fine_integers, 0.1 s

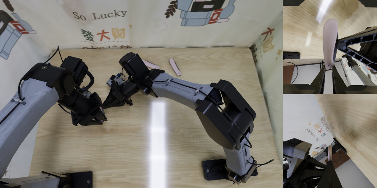R 262 139 103, -45 85 -27, -35 -45 -82, 2. L 204 143 134, -34 -43 -84, 50 -84 22, 18. Camera 108 17 705, 30 -3 -95, -9 -100 0
26158,13914,10313,-19070,557,7068,155,20445,14252,13364,26371,6422,-6419,1846

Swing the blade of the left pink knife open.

26144,13923,10308,-19086,561,7030,0,20435,14261,13367,26372,6427,-6426,464
